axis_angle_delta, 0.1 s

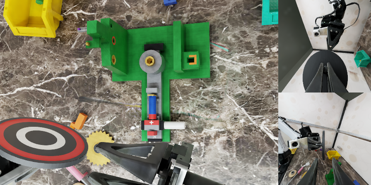R 239 -37 355, 31 94 15, 92 -33 21, 35. L 242 56 355, 12 -96 26, 13 -24 -96, 11. Camera 299 -189 692, 7 32 -95, 3 -95 -32

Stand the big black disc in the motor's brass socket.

right position: 0.0 0.0 0.0; gripper: 3.6
left position: 0.2 0.1 0.3; rotation: -0.74 0.30 0.60 1.3; gripper: 0.0
